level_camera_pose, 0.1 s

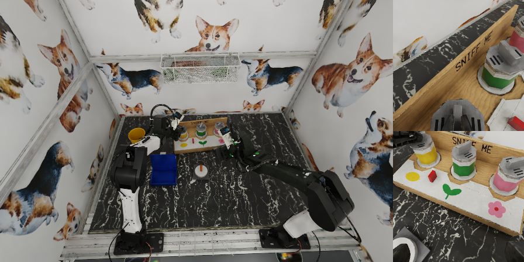R 114 726 504, -44 59 68, 84 0 54, 90. L -96 767 659, 55 49 68, 76 5 -65, 8. Camera 878, -1 77 64, 100 1 0
R529682376456559568584500554090 L476692415555549568576505435008

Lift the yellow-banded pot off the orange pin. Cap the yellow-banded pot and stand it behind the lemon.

R529682376456559568584500554091 L476694415555554563576500434000
